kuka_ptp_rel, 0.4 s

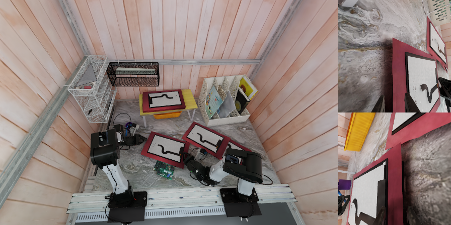R joints 66 107 22 48 40 87, 237 -34 22, 83 31 -46, -22 -58 -79, 26. L joints 14 111 51 -18 58 12, 348 241 34, 31 -80 -52, -24 -59 77, 25. Camera -104 103 896, 62 -4 -78, -4 -100 2

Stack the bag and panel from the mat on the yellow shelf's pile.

R: GRIP(26.2)
L: PTP_REL {A1 -1.46, A2 -0.99, A3 -2.28, A4 3.09, A5 -0.64, A6 -4.40}
L: GRIP(24.0)
